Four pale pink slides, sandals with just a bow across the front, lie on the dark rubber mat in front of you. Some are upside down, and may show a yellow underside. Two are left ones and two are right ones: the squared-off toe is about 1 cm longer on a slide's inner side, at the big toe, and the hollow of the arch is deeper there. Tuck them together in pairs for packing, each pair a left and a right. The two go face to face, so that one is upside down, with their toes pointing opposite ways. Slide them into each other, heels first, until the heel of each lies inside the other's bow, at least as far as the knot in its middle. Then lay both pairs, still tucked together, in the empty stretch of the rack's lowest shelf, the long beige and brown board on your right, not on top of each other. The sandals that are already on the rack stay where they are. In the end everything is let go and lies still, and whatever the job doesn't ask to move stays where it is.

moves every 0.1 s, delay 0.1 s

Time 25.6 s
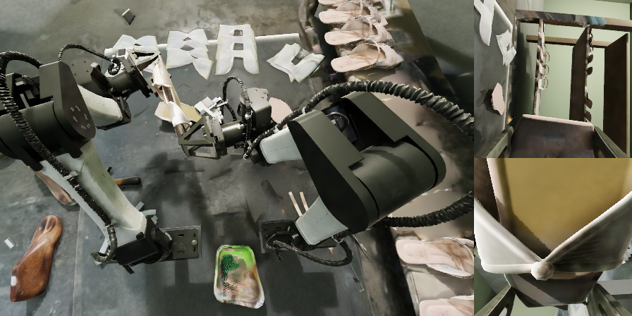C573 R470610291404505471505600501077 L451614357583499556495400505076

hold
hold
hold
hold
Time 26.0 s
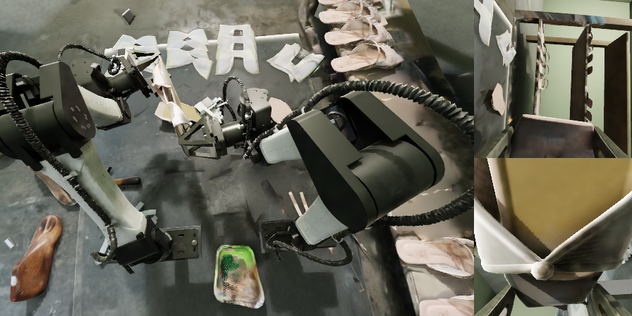C573 R470610291404505471505600502077 L451614357583499556496400504076

R500499500499500500518
R500499500499499500518
R500499500499500500515
R501502498497499499500
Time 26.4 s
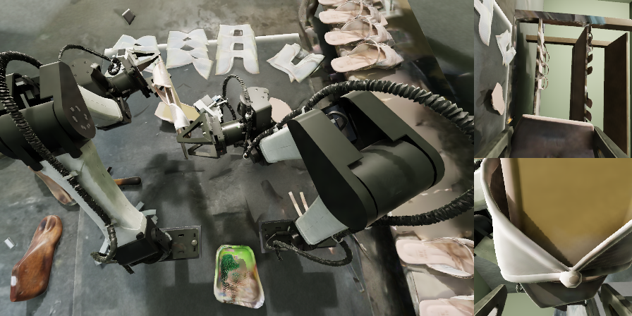C573 R470609292404504471503600505093 L451614357583499556495400504076

R501504496495499498500
R501505496495499498500
R501505496495499498500
R501505496496499498500
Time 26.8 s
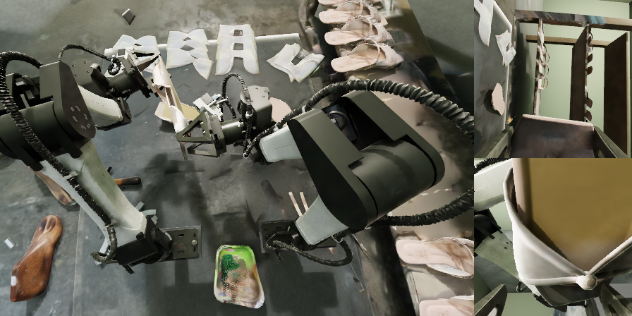C573 R470609292404504471503600505093 L451614357583499556496400504076

R501505496496499498500
R501504496497499498500
R501503497
R501501497
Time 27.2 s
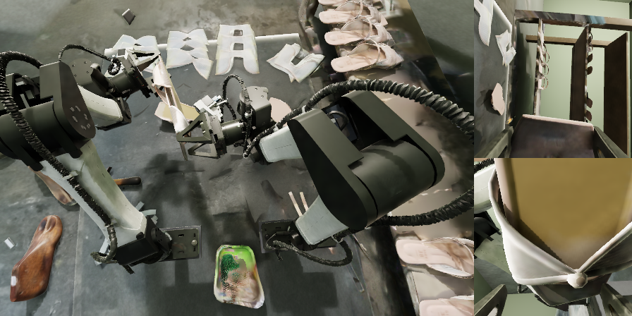C573 R470610292404505471505600500093 L451614357583499556496400504076

R501499498
R500498498
R500497499
R500497499
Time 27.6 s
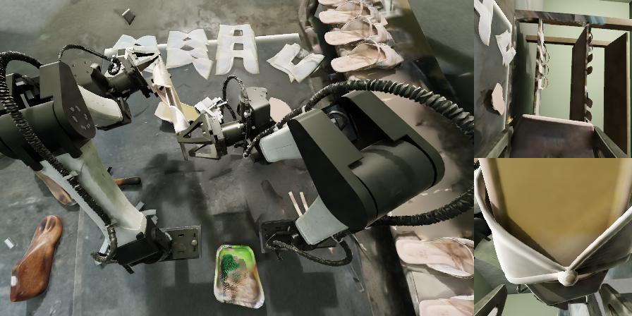C573 R470611291405506471506600500093 L451614357583499556496400504076

R500497499
R500497499
R500497499
R500497500
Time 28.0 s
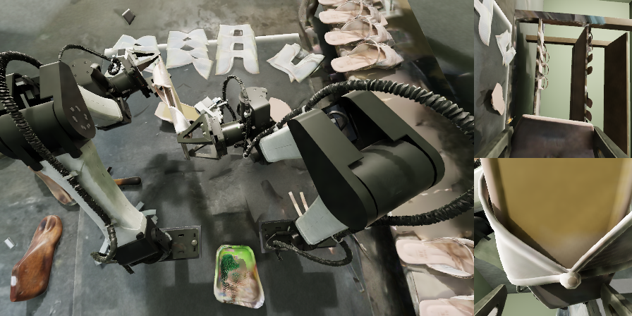C573 R470611291405506471506600501093 L451614357583499556495400504076

R500497500
R497501499501502502500
R494504499502504502500
R492507500503506502500
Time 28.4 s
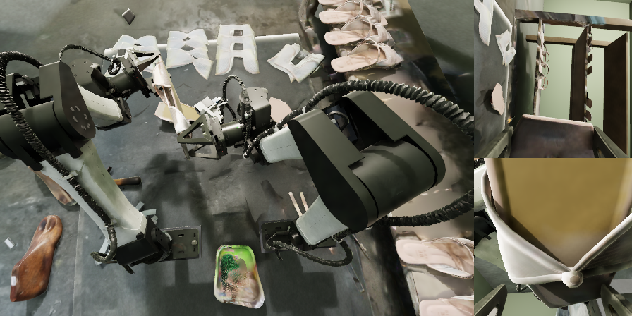C573 R470610290404504471504600502093 L451614357583499556495400505076

R489511503502507501500
R489513505501508501500
R490513507500509501500
R490513508500509501500
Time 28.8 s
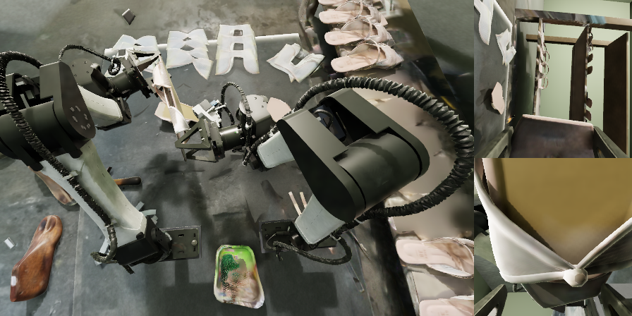C573 R468611289404503472502600505093 L451614357583499556495400505076

R490512507501509501500
R492510508501508501500
R494508508500507500500
R496507508499507500500
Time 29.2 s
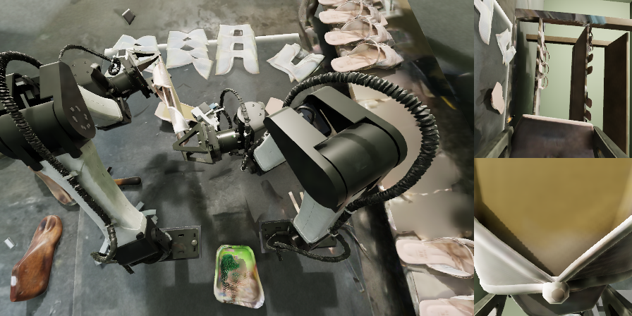C573 R467613289403503475501600507093 L451614357583499556495400505076

R496507507498506499500
R496507507498506499500
R496507507498505499460
R497506506498505499460
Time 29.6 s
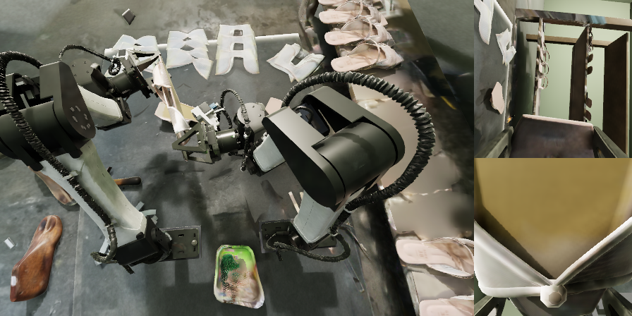C573 R466613290403503477501600507084 L451614357583499556495400505076

R499505505499503500469
R499504504498503499470
R500503504498502499470
R500503503498502499490
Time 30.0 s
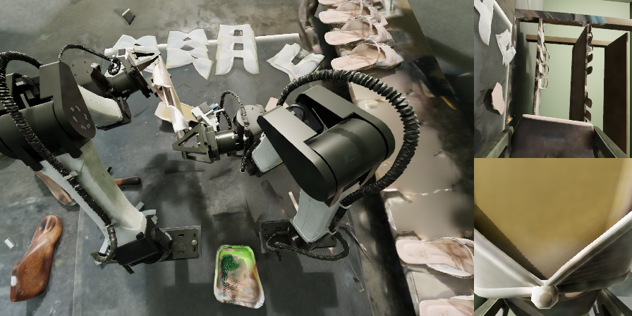C573 R466614290402502478501600508082 L451614357583499556495400505076

R500502503498502499490
R501502503498502499490
R501502502
R500502501
